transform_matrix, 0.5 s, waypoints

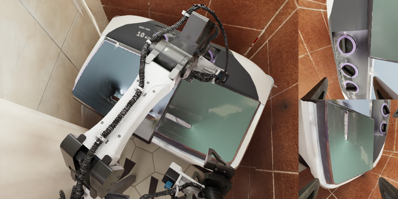R 183 -88 570, 73 5 -68, 67 -24 70, 93. L 492 -35 597, 53 -28 -80, -73 34 -59, 70. Camera 186 25 1102, 29 11 -95, 15 -99 -7
right matrix: 0.125 0.672 0.730 0.183 0.970 -0.237 0.051 -0.088 0.207 0.702 -0.682 0.570; gripper: 0.093
left matrix: -0.437 -0.730 0.525 0.492 -0.899 0.340 -0.277 -0.035 0.024 -0.593 -0.805 0.597; gripper: 0.070

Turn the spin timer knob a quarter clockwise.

right matrix: 0.126 0.671 0.730 0.183 0.970 -0.238 0.052 -0.088 0.209 0.702 -0.681 0.570
left matrix: -0.452 -0.705 0.546 0.481 -0.892 0.340 -0.298 -0.020 0.024 -0.622 -0.783 0.620
